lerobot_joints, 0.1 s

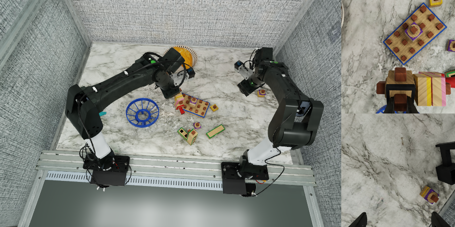R joints -3 93 71 -46 2 -43, 376 -327 133, 38 -7 -92, 59 -75 30, 71. L joints -44 97 89 -58 0 20, 290 24 188, 29 -28 -91, -88 -45 -14, 13. Camera -173 11 865, 46 3 -89, 6 -100 0
{"right_j1.pos": -2.9, "right_j2.pos": 92.9, "right_j3.pos": 71.4, "right_j4.pos": -45.9, "right_j5.pos": 2.4, "right_j6.pos": -42.9, "right_grip.pos": 76, "left_j1.pos": -43.6, "left_j2.pos": 97.2, "left_j3.pos": 88.9, "left_j4.pos": -57.6, "left_j5.pos": 0.1, "left_j6.pos": 20.5, "left_grip.pos": 14}

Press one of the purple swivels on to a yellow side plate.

{"right_j1.pos": -11.9, "right_j2.pos": 110.9, "right_j3.pos": 88.2, "right_j4.pos": -62.2, "right_j5.pos": 0.4, "right_j6.pos": -25.8, "right_grip.pos": 69, "left_j1.pos": -43.4, "left_j2.pos": 97.5, "left_j3.pos": 89.6, "left_j4.pos": -57.7, "left_j5.pos": 0.7, "left_j6.pos": 20.4, "left_grip.pos": 0}
